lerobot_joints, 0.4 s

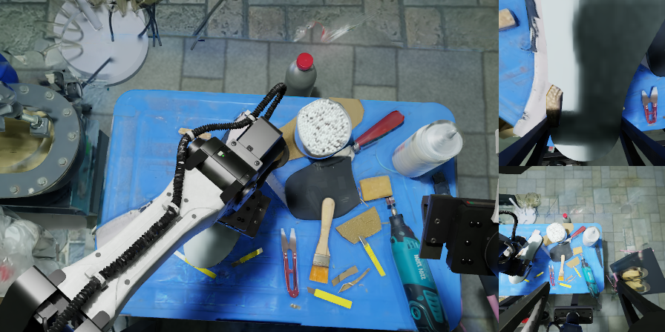R joints -12 77 99 -83 -5 -11, 278 -272 326, 50 -1 -87, 1 -100 1, 94. L joints -37 114 86 -65 0 -17, 286 16 63, -5 4 -100, -34 -94 -2, 87. Camera 204 -33 826, 20 1 -98, 7 -100 0
{"right_j1.pos": -11.9, "right_j2.pos": 76.7, "right_j3.pos": 99.1, "right_j4.pos": -82.9, "right_j5.pos": -5.5, "right_j6.pos": -11.0, "right_grip.pos": 100, "left_j1.pos": -36.5, "left_j2.pos": 114.3, "left_j3.pos": 85.7, "left_j4.pos": -65.1, "left_j5.pos": 0.1, "left_j6.pos": -17.0, "left_grip.pos": 92}

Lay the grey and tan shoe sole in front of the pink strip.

{"right_j1.pos": -11.9, "right_j2.pos": 76.7, "right_j3.pos": 99.1, "right_j4.pos": -82.9, "right_j5.pos": -5.5, "right_j6.pos": -11.0, "right_grip.pos": 100, "left_j1.pos": -36.3, "left_j2.pos": 100.8, "left_j3.pos": 68.9, "left_j4.pos": -58.8, "left_j5.pos": -0.2, "left_j6.pos": 6.2, "left_grip.pos": 81}
